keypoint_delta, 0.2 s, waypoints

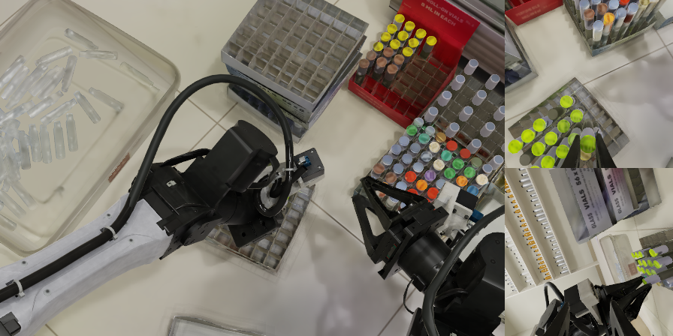R 140 758 236, -57 19 80, -14 94 -32, 35. L 31 850 252, 51 83 22, 39 1 -92, 13. Camera 970, 0 94 34, 100 0 0

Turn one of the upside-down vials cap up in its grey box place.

R500500500501496501499504499 L501501502497498511507498487
